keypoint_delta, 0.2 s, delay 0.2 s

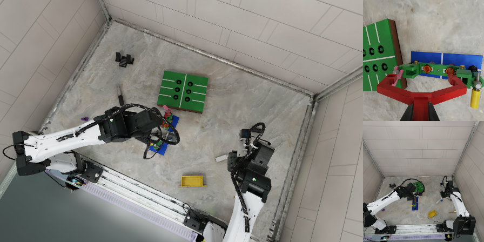R 213 825 88, 3 91 42, -100 1 6, 30. L -87 801 189, 40 89 23, -34 37 -86, 15. Camera 1012, 0 97 26, 100 0 0

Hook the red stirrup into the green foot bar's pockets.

R500500500504501499495501500 L497500498500496513491507487
